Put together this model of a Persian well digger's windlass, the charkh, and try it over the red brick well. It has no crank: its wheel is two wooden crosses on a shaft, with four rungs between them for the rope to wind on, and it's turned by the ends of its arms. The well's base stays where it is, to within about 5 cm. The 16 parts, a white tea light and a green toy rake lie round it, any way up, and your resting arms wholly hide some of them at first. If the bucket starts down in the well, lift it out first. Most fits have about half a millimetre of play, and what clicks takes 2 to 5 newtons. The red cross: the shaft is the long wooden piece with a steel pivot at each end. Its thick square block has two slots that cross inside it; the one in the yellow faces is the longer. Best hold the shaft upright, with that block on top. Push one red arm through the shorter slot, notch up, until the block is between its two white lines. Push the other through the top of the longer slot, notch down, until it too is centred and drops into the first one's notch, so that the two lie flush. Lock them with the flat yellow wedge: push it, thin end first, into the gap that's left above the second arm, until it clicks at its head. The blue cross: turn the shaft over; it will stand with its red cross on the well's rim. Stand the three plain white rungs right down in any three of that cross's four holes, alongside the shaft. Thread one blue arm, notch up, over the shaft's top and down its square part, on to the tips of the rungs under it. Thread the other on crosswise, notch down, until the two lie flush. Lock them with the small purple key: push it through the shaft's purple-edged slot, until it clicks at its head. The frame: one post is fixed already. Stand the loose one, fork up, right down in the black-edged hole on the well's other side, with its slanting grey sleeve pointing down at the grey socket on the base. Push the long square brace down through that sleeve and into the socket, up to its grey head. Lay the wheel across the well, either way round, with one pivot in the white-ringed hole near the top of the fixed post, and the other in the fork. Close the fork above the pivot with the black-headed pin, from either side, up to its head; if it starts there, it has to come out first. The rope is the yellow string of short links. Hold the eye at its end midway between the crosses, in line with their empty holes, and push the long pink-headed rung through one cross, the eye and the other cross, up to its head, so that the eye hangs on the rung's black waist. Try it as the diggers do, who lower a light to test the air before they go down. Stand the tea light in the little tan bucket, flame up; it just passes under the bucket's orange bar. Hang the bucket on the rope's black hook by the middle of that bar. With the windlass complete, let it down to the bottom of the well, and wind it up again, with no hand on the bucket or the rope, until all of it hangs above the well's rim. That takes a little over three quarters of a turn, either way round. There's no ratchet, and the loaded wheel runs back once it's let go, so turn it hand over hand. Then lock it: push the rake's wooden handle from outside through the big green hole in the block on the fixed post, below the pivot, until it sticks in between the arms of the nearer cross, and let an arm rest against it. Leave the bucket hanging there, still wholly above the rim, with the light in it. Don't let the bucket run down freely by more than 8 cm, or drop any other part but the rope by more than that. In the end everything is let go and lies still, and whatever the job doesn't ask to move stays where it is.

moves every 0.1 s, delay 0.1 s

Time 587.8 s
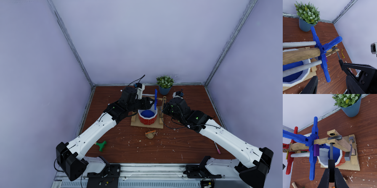C551 R534658353472560575585552491011 L513647355571547552569440459050

R502504501
R502505502
R502505502
R502505503
R503505502
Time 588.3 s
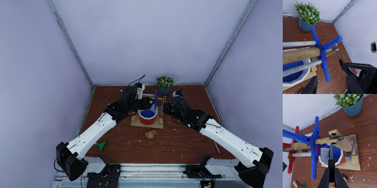C551 R533658354471560574585552491011 L513647355571547552569440459050

R503504502
R503504501
R502504501
R502504501
R503504501
R503504501
R502504501
R502503501
R502503501
R502503501
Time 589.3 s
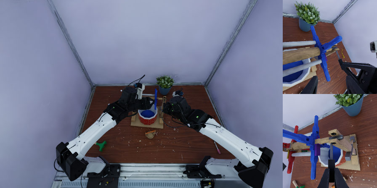C551 R533658354470561574585552492011 L513647355571547552569440459050

R502502501
R502501501
R502501501
R502501501
R502501501
R502501501
hold
R502501500
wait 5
R502500498500502500490
R502500496
R503500498
R504500499
R502499499
R500499499
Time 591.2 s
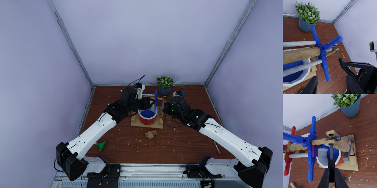C551 R535659354473561574586550490011 L513647355571547552569440459050

R500500500
R500500501
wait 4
R499500502
R499499504
R499499507
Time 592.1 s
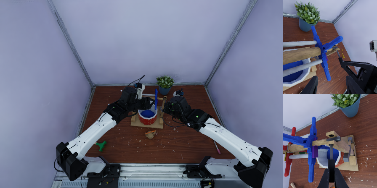C551 R535659355473561574586551490011 L513647355571547552569440459050

R498499507
R497499506
R497499505499498501490
R497500503
R496499500
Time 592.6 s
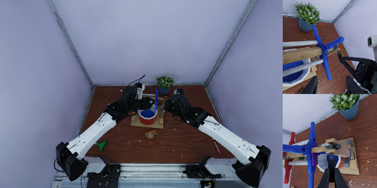C551 R536659359474560575585552488011 L513647355571547552569440459050

R495499498
R495499497
R495500497
R495499497
R495499497
R496500497
R496500497
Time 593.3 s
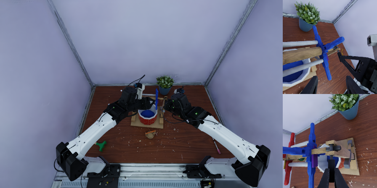C551 R536659359474561575585552488011 L513647355571547552569440459050

R496500497
R496500497
R496500497
R497500498
R498499499
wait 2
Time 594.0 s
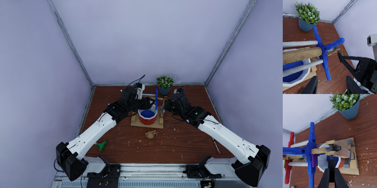C551 R536659359473561574585552488011 L513647355571547552569440459050

hold
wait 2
R500498503
R499497506502500501490
R500498507
R500498508502501502490
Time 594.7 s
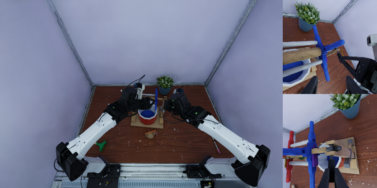C551 R536659359472562574585552489011 L513647355571547552569440459050

R500499506
R499500504501500502490
R499500503
R499500503
R499500503
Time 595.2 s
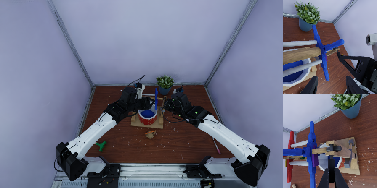C551 R536659359471561574585552489011 L513647355571547552569440459050

R500500503
R500500503
R499500503
R499500502
hold
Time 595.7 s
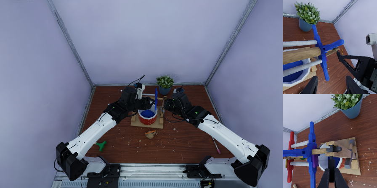C551 R536659360471561574584553490011 L513647355571547552569440459050

hold
hold
hold
R501499502501501499490
R501499504
R501498505501502498490
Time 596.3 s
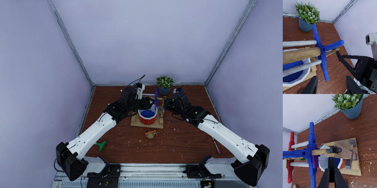C551 R535659360471560574584553490011 L513647355571547552569440459050

R501497506
R501497504
R501498503
R501499502500501498490
R500500501499500498490
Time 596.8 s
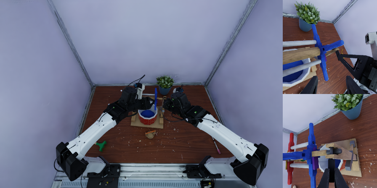C551 R535659361471560574584553489011 L513647355571547552569440459050

R501499501
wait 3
R500499500499500498514
R500499500500500498510
R501500499500500499507
R502498498
R503497498
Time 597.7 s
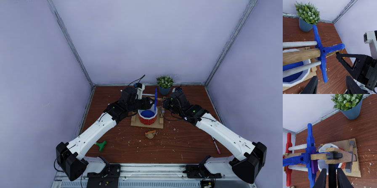C551 R535659362472561574585552489021 L513647355571547552569440459050

R502497498
R502496498
R502496499
R502496499
R502496500
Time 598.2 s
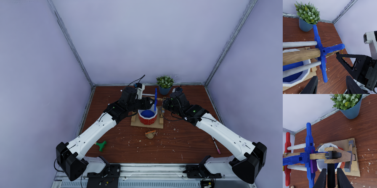C551 R535660361473562574585551489021 L513647355571547552569440459050

R501497500
hold
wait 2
R502494493
R504488486
R508483479
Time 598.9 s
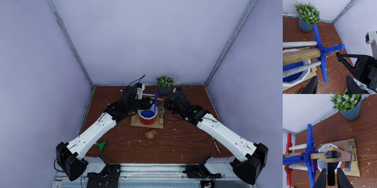C551 R536658361473561574585551489021 L513647355571547552569440459050

R510480475
R522494480499501497515
R533509486497501494515
R532518492496501493508
R533531496495500491500
